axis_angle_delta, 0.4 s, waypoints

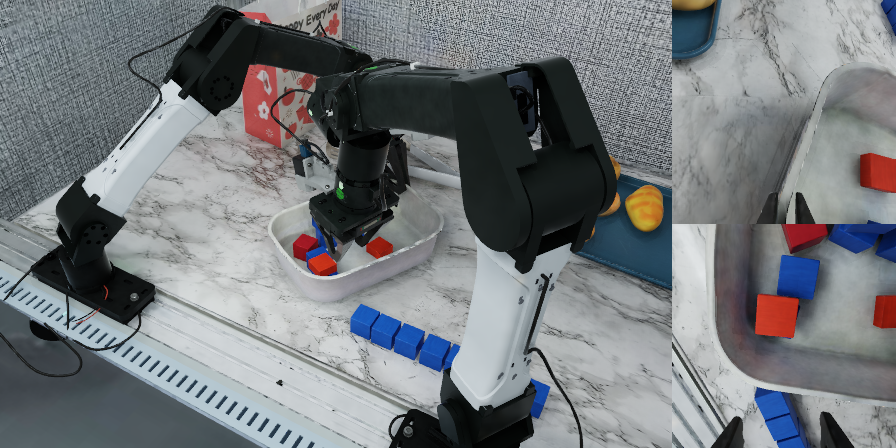R 166 -43 120, 5 14 -99, 93 -36 -1, 44. L 401 -21 64, -26 -74 -63, -96 11 26, 11. Camera -366 -326 658, 67 38 -64, 49 -87 0

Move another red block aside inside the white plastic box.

right position: 1.6 5.0 -0.4; rotation: 0.44 -0.23 -0.87 7.7
left position: 0.0 0.0 0.0; rotation: -0.13 -0.95 -0.27 0.1; gripper: 0.2
